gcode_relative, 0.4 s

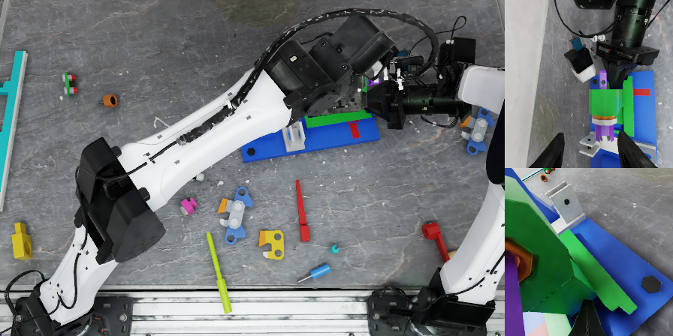R 407 -220 31, 20 85 -48, 87 -38 -31, 0. L 373 -160 194, 52 -41 -75, -85 -15 -51, 52. Camera 3 6 815, 32 -1 -95, -1 -100 1

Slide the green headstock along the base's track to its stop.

T1 G91 G1 X0.1 Y0.4 Z0.4 A-0.1 B-0.1 C0.0 S0.0
T2 G91 G1 X0.0 Y0.0 Z0.0 A0.0 B0.0 C0.0 S52.0
